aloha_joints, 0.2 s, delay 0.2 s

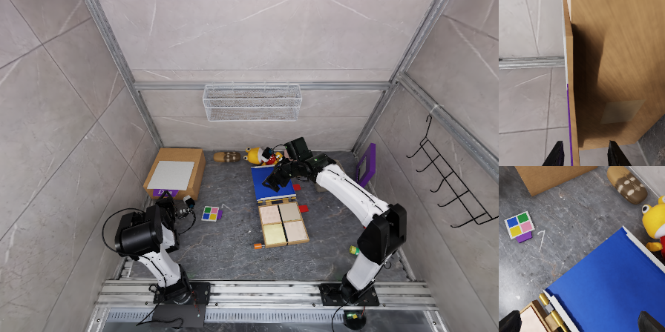R joints 30 101 94 -44 -18 -22, 379 -26 237, 35 57 -74, 85 -53 0, 92. L joints 21 102 13 80 5 91, 364 433 106, 95 29 -15, -15 -5 -99, 35. Camera -122 54 892, 65 1 -76, 1 -100 0
[0.375, 1.781, 0.231, 1.393, 0.084, 1.589, 0.37, 0.520, 1.769, 1.649, -0.776, -0.315, -0.390, 0.99]

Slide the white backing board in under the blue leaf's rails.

[0.362, 1.805, 0.242, 1.446, 0.063, 1.586, 0.37, 0.520, 1.769, 1.649, -0.776, -0.315, -0.390, 1.00]
